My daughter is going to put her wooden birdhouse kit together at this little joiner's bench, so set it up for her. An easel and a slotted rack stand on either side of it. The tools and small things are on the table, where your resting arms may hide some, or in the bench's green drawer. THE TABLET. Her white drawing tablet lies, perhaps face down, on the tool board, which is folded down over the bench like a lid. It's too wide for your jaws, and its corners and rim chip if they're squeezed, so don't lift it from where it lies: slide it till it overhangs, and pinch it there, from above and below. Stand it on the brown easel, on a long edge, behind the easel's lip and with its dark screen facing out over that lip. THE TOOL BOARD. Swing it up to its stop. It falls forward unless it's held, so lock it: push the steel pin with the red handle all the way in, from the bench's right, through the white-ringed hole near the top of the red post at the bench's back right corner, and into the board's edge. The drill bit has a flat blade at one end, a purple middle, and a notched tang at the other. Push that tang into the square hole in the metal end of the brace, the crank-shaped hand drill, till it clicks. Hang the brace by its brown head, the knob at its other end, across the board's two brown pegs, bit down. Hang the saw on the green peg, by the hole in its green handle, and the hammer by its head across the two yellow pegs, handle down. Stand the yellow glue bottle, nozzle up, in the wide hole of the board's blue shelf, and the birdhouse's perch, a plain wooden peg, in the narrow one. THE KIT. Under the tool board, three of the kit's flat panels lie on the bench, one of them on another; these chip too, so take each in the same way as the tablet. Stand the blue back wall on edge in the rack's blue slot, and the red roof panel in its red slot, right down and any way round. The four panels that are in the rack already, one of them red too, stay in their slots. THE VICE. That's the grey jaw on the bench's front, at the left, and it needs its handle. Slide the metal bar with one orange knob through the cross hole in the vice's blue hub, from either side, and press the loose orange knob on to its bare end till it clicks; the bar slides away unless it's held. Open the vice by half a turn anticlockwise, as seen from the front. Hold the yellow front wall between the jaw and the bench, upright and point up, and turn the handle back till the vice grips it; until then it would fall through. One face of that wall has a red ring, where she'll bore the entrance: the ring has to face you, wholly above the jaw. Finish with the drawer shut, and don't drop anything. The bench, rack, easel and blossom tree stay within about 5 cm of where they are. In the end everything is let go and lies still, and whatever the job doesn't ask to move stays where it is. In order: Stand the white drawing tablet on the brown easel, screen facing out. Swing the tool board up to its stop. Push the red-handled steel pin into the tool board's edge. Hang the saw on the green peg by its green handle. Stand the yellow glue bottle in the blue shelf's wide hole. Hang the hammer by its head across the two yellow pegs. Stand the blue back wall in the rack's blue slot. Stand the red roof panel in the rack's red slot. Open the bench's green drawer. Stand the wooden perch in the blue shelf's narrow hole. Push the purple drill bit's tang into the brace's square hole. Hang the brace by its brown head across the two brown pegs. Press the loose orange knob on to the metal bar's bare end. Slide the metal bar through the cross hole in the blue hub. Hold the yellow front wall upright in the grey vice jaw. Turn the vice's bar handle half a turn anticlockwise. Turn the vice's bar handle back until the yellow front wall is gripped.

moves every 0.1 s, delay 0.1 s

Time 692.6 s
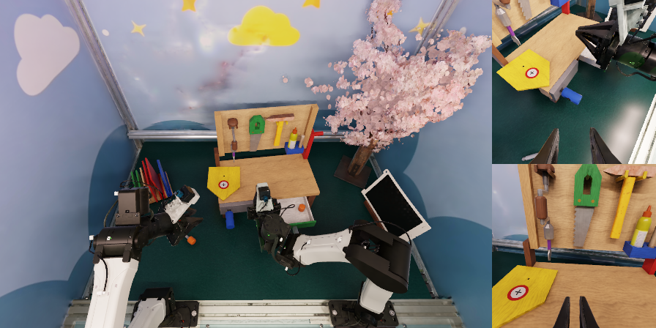C551 R514668362485499599599498515011 L467660331564557552562501422031

R526502479492501503495 L528505502499501500500
R533509473489501501500 L539508503
R525502480492501503500 L525505506500497499500
R526503482492501503496 L521503513501494499500
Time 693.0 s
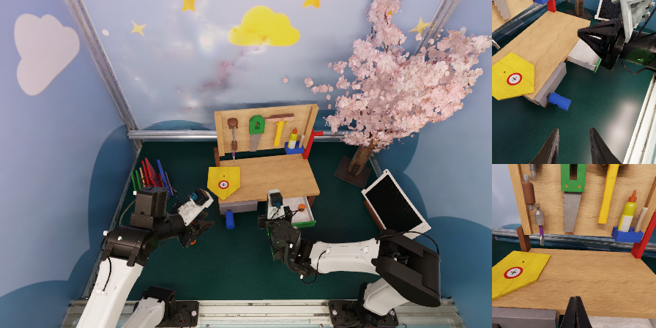C551 R522671355485508598599498515003 L479663329567559545556499417031

R528508481490501502500 L524503517501493499500
R535514475488501500500 L535506515500497500500
R525506481491501502500 L525504513501496499500
R526509482491501501500 L524507518500495500500
